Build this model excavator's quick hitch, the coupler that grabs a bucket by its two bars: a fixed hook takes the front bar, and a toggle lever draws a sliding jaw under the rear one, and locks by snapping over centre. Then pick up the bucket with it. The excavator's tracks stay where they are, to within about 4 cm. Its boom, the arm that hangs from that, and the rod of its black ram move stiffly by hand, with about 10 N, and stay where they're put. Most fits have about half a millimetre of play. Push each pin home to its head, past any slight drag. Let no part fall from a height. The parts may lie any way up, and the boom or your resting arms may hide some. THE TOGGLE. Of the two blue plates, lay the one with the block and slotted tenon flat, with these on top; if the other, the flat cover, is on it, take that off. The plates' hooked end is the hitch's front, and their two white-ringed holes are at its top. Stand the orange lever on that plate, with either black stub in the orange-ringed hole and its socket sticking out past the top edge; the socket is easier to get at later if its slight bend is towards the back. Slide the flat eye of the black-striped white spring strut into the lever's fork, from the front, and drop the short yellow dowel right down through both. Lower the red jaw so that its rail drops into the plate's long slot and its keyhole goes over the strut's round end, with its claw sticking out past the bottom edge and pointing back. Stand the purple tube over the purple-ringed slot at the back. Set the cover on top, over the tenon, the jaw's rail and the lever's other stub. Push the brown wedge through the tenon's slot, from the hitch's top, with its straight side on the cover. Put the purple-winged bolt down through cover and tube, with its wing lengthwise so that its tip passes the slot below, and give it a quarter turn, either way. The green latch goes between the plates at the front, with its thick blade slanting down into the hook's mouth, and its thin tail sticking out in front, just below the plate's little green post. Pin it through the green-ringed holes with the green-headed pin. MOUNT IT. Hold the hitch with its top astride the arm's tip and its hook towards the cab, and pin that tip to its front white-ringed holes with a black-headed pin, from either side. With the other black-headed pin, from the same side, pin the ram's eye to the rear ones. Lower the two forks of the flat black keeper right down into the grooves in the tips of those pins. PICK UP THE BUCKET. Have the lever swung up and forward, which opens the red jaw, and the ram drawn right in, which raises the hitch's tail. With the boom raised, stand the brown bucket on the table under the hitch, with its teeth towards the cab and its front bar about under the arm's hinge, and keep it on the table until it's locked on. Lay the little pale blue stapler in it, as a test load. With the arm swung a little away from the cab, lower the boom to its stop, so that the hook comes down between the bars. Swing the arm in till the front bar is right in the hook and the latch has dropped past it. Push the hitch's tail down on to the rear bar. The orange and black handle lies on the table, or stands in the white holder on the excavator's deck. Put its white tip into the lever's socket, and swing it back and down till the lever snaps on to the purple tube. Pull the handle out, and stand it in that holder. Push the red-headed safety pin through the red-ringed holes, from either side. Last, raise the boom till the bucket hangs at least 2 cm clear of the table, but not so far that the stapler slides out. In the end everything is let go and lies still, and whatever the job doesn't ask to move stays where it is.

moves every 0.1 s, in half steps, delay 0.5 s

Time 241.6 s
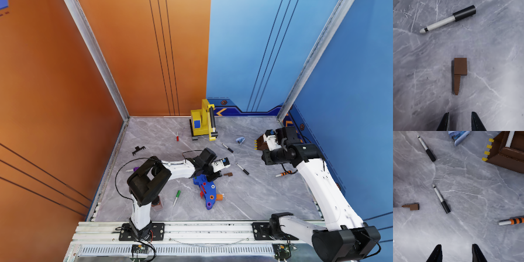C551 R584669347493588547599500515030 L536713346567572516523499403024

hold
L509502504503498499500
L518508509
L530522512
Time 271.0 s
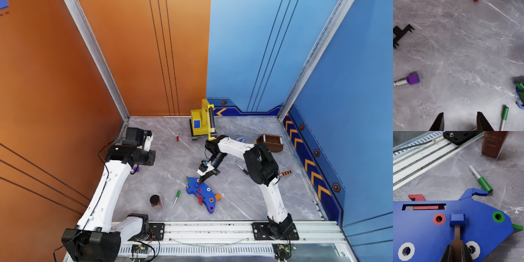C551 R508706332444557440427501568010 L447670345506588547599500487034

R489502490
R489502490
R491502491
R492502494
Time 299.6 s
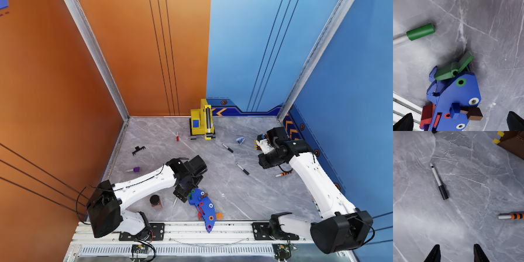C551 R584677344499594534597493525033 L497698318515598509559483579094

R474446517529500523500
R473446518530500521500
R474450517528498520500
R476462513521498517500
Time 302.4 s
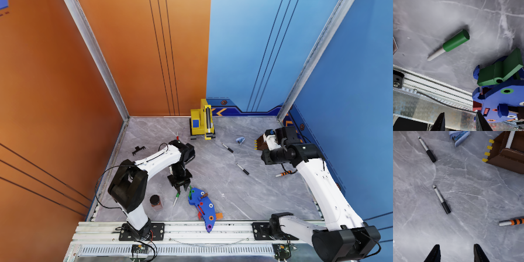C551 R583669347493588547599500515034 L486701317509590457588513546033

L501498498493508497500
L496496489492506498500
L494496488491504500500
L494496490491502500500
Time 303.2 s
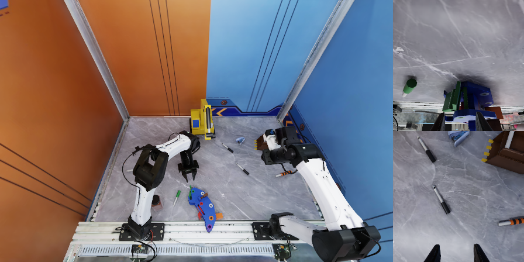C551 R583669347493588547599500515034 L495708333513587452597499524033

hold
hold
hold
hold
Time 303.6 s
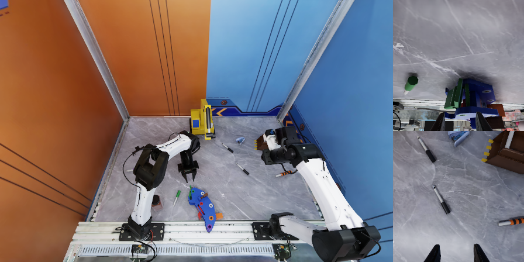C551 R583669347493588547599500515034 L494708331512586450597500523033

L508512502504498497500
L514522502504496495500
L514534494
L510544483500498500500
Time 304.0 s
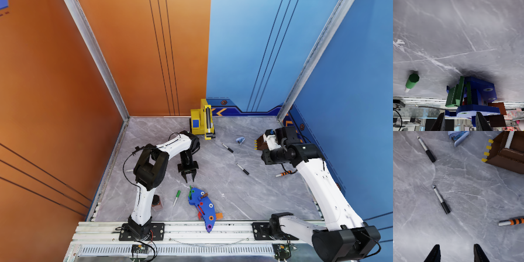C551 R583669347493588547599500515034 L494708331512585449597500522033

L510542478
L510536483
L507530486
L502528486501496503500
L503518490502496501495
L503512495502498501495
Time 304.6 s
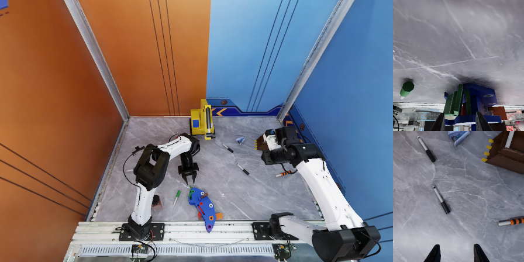C551 R583669347493588547599500515034 L495711330513585449597499523033

L502508496502496501495
L502506496502496501495
L502506496502496501495
L500506496502498501495
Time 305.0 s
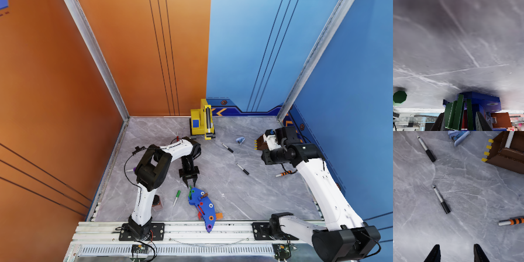C551 R583669347493588547599500515034 L496715327512585448598500522032

L502504496502498501495
L503500499502498501495
L502498501503500499495
L499496502501500498495
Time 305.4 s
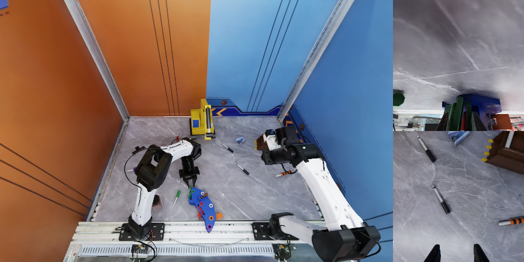C551 R583669347493588547599500515034 L496716327512585448597499522024

L499496502501500498495
L499496502501500498495
L499496502501500498495
L499496502501500498495
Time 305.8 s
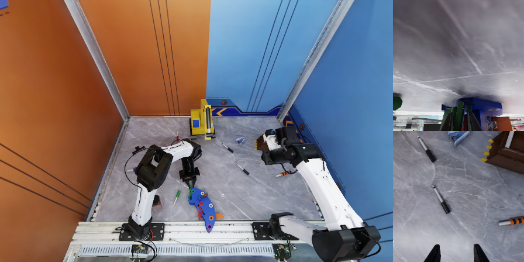C551 R583669347493588547599500515034 L496717326512585448597500523017

L500496500501500498495
L500496500
hold
hold
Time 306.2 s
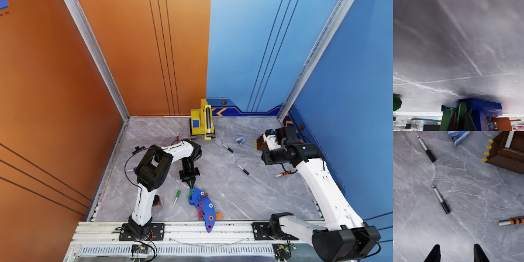C551 R583669347493588547599500515034 L496717326512585448597500523008

L500498500500500500508
hold
hold
hold
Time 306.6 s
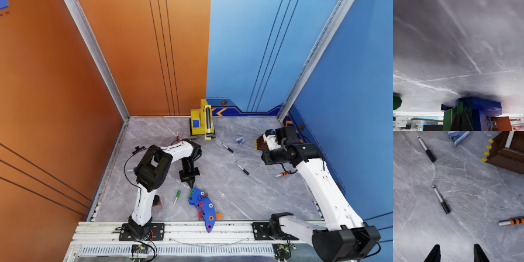C551 R583669347493588547599500515034 L496717326512585449597500523005

L502500501500496500500
L504500502500490500500
L504500500500486500500
L504500500500482500500
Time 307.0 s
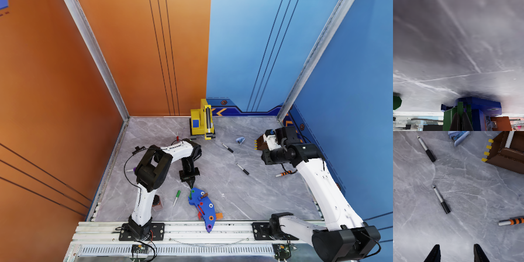C551 R583669347493588547599500515034 L496717326512585449597500523005

L504500500500480500500
L505500503500480500500
L504502502498482499500
L502502501498484499500
L499502502498488499500
L501500503500492500500
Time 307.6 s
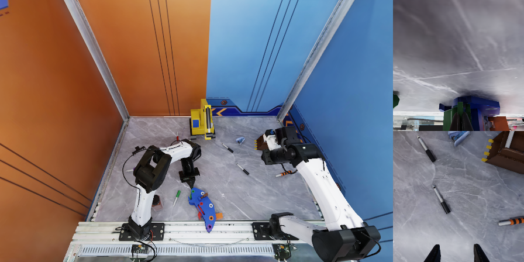C551 R583669347493588547599500515034 L496716326515585450596499527005

L500500504
L500502504
L500502504
hold
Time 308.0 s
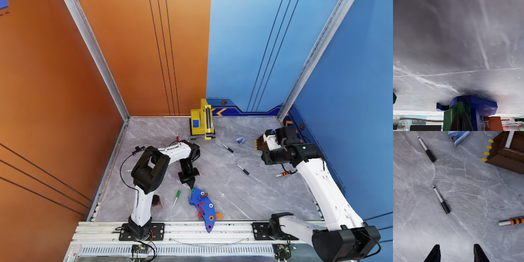C551 R583669347493588547599500515034 L496716325518585451594499534005

hold
hold
hold
hold
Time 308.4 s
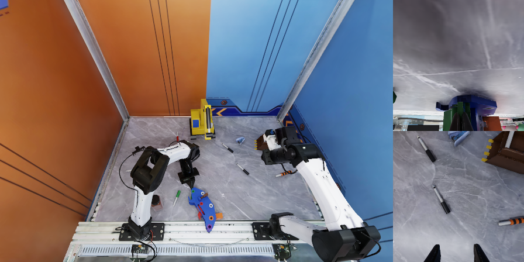C551 R583669347493588547599500515034 L496716325519585451594499535005

hold
L500500500500500500521
L501500498500500500521
L500502500499500502513
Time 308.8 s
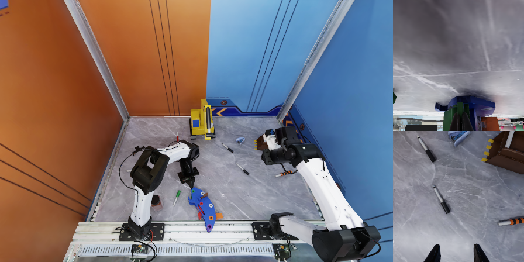C551 R583669347493588547599500515034 L496716326520585452593499537005

hold
hold
hold
L494492499496502503500
L487484498496504505500
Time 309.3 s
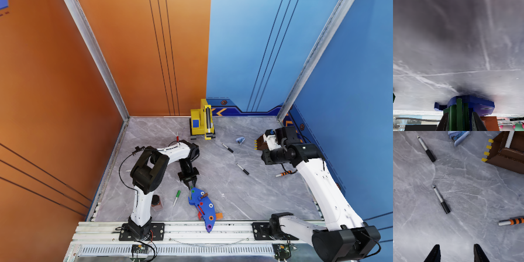C551 R583669347493588547599500515034 L497716326520585451593499537025

L482464505496506505500
L480448515498508504500
L470454521513530500500
L458468518525552499500
L445484500530572501500
L437494488532584502500
L433502477528584507505
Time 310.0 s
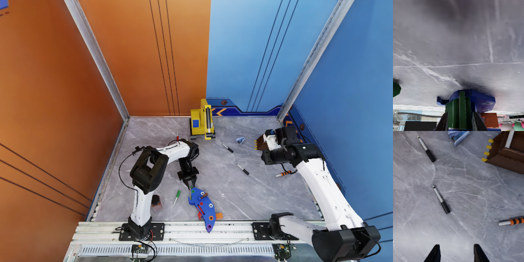C551 R583669347493588547599500515034 L496714326520584450593501538026

L437506474525584508505
L450506485522572506505
L459506493517562506500
L471506500513544504500
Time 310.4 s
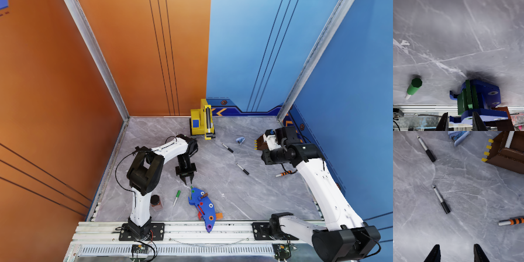C551 R583669347493588547599500515034 L491709329512589456598496519026

L479506501509532504500
L488506503507522503500
L493504505506516501500
L496504505506514501500
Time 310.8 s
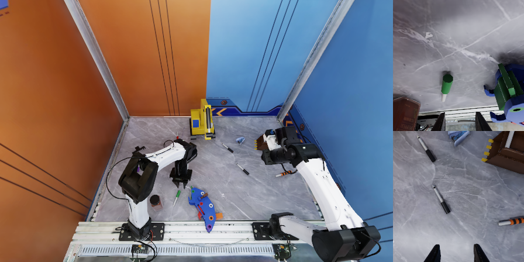C551 R583669347493588547599500515034 L482708323496593463599497484032

L496502505505512503500
L497502505505510503500
L498502504504508502500
hold
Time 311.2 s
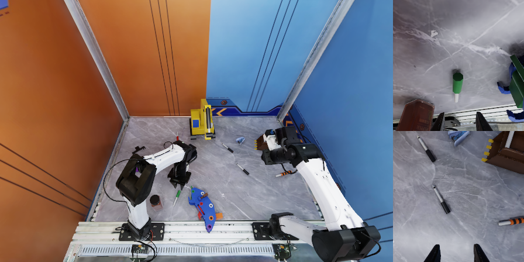C551 R583669347493588547599500515034 L480709323491594467596499472033

hold
hold
hold
hold
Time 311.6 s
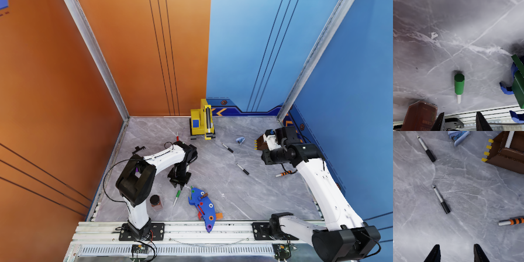C551 R583669347493588547599500515034 L479709323490594468595500469033

L505512503504498497500
L510526507507498495500
L505540498504498495500
L500550491503498499500
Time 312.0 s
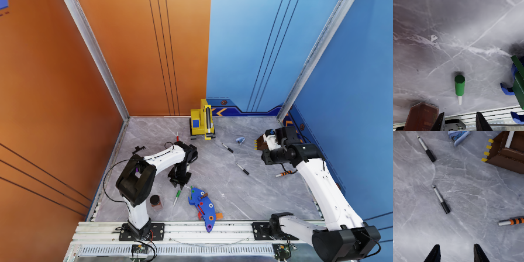C551 R583669347493588547599500515034 L480709323489595469594500467033

L498548490
L501542494
L502534496502496501500
L500528496
L500520496
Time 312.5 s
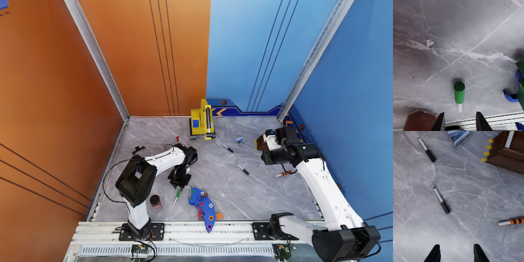C551 R583669347493588547599500515034 L479713322490595470594499466033

L499514497497494501500
L502508501
L501506503498494504500
L499506502498496504500
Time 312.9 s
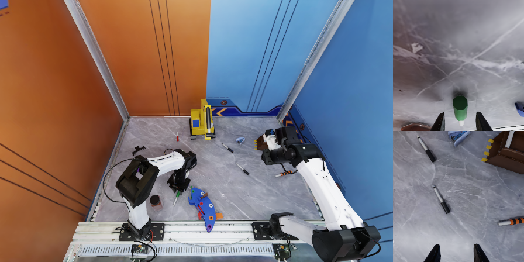C551 R584669347493588547599500515034 L478719320490595471594499465033

L499506502498496504500
L499506502
L501506503
L501502503
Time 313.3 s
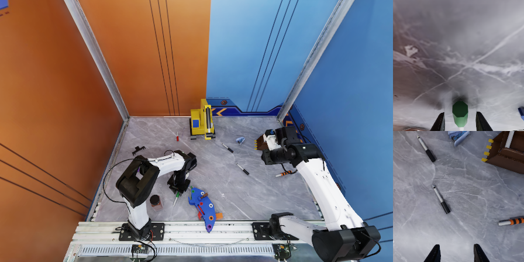C551 R584669347493588547599500515034 L478720319490595471594499465033

L503500504
L503498504
L503498504
L503498504
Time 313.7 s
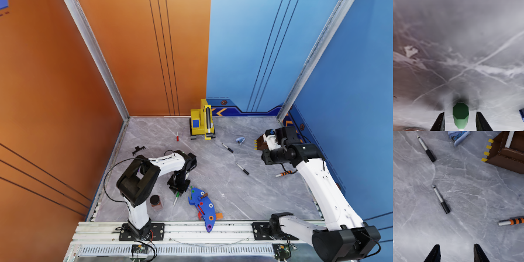C551 R584669347493588547599500515034 L478721319489595470594500466033

hold
hold
hold
hold
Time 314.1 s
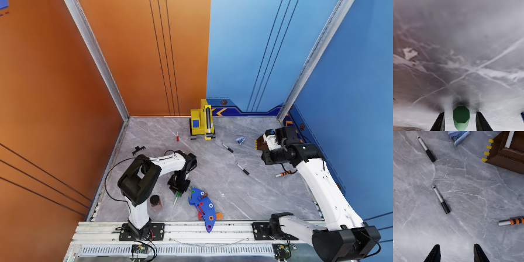C551 R584669347493588547599500515034 L478721319489595469594501467033

L498500499498500499467
L498500499500500500467
L499500497500500500488
L499500497500500500489
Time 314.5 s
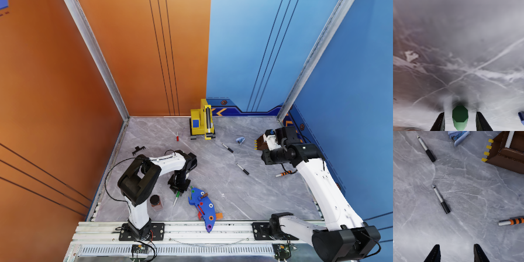C551 R584669347493588547599500515034 L478721319489595470594500467033

L498500499500500500489
L498500499500500500489
L497484492496502498490
L498466486492506498490
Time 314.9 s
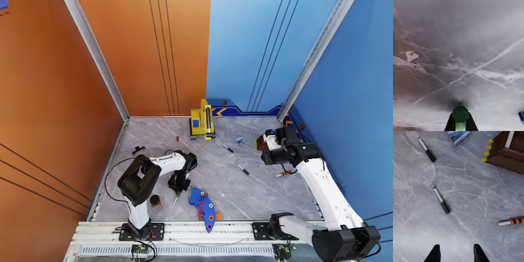C551 R584669347493588547599500515034 L478721319489595470594500467012

L508454488492518474490
L522444495496530449490
L520444496502538428490
L513450491506542419490
L511460486515546414490
L520464490525550412490
L536460499536552411490
L548456507544554413490
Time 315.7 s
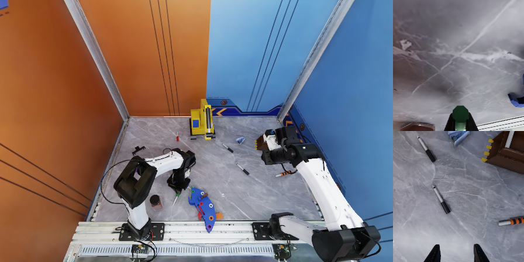C551 R584669347493588547599500515034 L479716320498595469591489460013

L562452514551554413490
L570448516554554415490
L574442516558556417490
L577436515560556416490
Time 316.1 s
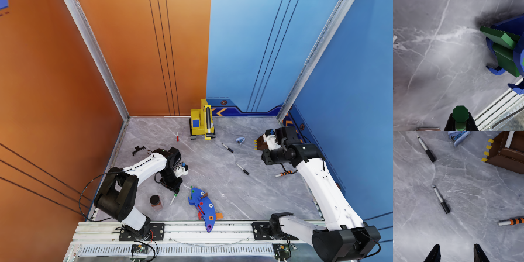C551 R584669347493588547599500515034 L478710318525593471577463448013

L574428511565554416490
L569422509569552416490
L563414503571552417490
L556408503576550417490
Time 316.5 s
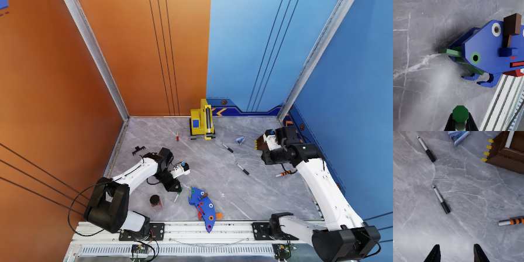C551 R584669347493588547599500515034 L482706319552583479547452426012

L546426502568542428490
L535444501561532438490
L523474498539522456490
L514494494524514469490
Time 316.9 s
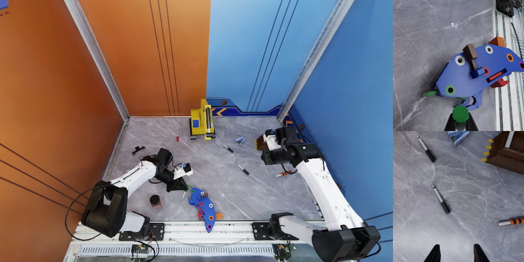C551 R584669347493588547599500515034 L492699319575564482508465407012

L511494496514510476490
L508490497510508480490
L507488499510506485490
L504488500509504486490
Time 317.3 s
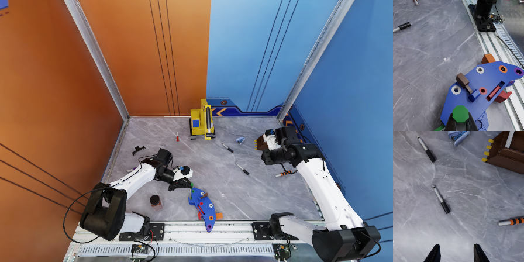C551 R584669347493588547599500515034 L497693320586547482485490402012

L504488500508504488490
L505488498508504488490
L503488499505504489490
L503490499504504491490
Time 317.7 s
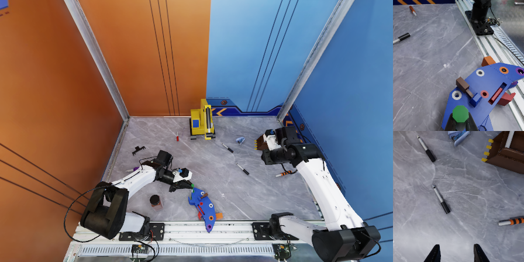C551 R584669347493588547599500515034 L498694319589543482482495402012

L503490499503502493490
L503494499
hold
hold
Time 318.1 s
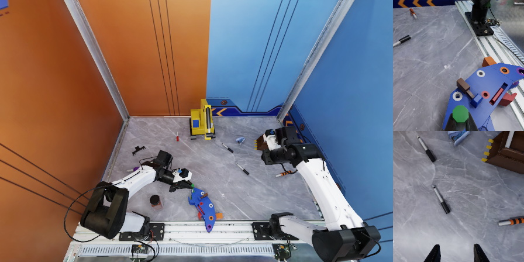C551 R584669347493588547599500515034 L499693319589541482481498402012

hold
hold
L500500500
L499500502
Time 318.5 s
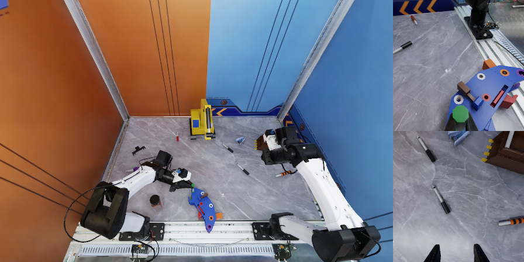C551 R584669347493588547599500515034 L499692319591538481480501402012

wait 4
L499502502
L499504502497498501490
L499506502
L498508504495498502490
L499510502
L499512502495500502490
L499512502495500502490
L499512502495500502490
L499510502
L499508502496500503490
L499508502
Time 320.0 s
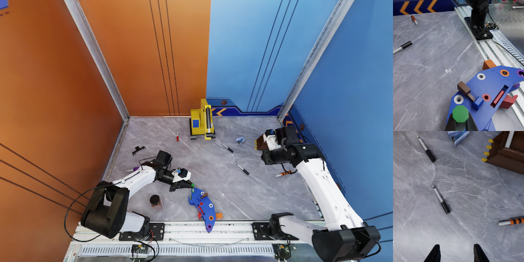C551 R584669347493588547599500515034 L499693319591538481480500402012

L499506502
L500506500
L500506500
L500506500
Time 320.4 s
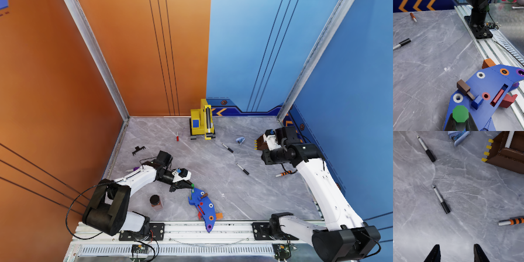C551 R584669347493588547599500515034 L499694319590538481480497402012

L500504500
hold
hold
hold
L501502503503500499490
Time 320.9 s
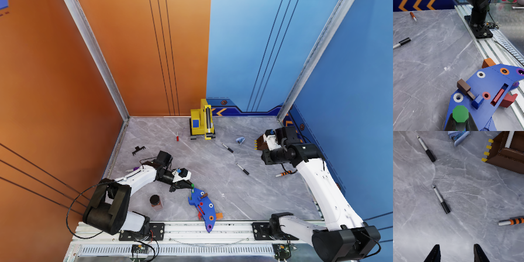C551 R584669347493588547599500515034 L499694319590538481480497402013

L501504503
L501506503505500498490
L502508501506500496490
L502508501509500495490
L501510498509502495490
L501510498506500496490
L499510497506500496490
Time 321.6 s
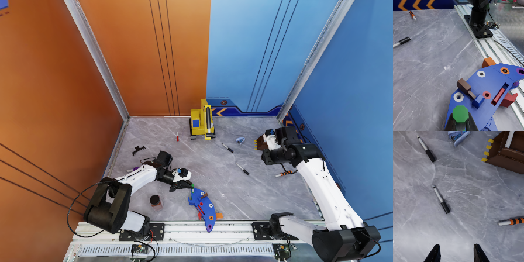C551 R584669347493588547599500515034 L499695320590538480480496402012

L499508497506500496490
L501504498
hold
hold
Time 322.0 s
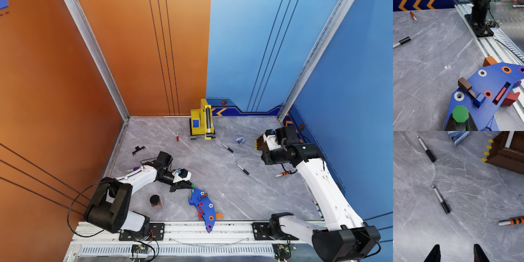C551 R584669347493588547599500515034 L499696320590538481480498402012

hold
hold
L500496500
L500496500
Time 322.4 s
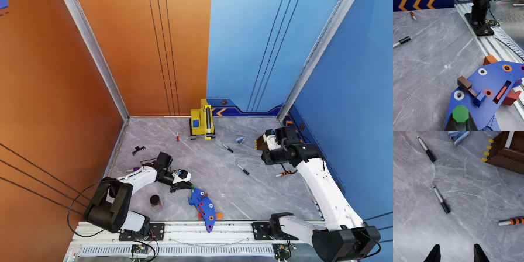C551 R584669347493588547599500515034 L499697319591538481480499402012

L500496500
L501496498
L501496498
hold
